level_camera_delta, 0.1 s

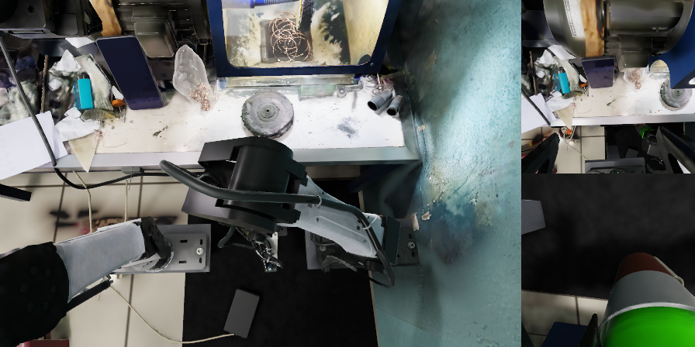R 23 790 76, 8 100 4, -99 9 -10, 15. L -255 278 276, 1 88 47, 100 -2 1, 91. Camera 975, 0 96 28, 100 0 0

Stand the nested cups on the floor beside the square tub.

R541547479499493493495 L500500500500500500501
